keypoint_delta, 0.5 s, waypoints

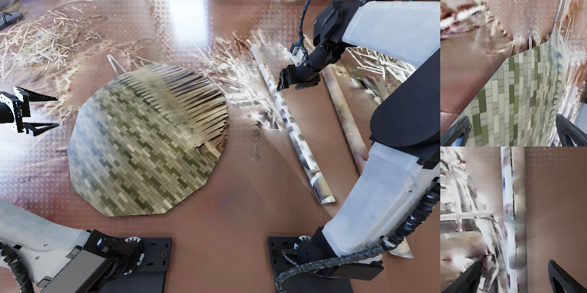R 264 352 422, -5 94 35, 99 1 12, 73. L -574 353 301, 28 72 64, 41 -69 59, 93. Camera 451, 0 90 44, 100 0 0

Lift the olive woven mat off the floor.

R495511519505499501495498504 L481517504494481510529494506
